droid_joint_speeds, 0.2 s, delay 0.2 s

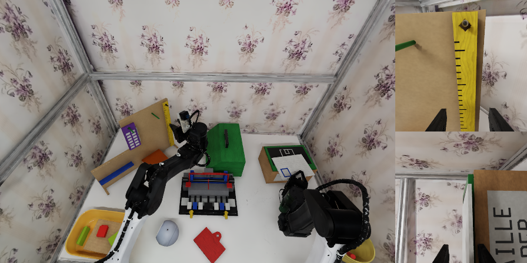R joints -2 112 24 87 31 89, 402 -401 121, 85 -53 -3, -4 -1 -100, 26. L joints -29 140 112 29 -75 2, 590 156 233, 70 71 0, 71 -70 -1, 44. Camera -55 17 851, 69 4 -72, 5 -100 -1

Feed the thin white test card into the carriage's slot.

[0.00, 0.00, 0.00, 0.00, 0.00, 0.00, 0.70, 0.00, 0.00, 0.00, 0.00, 0.00, 0.00, 0.51]
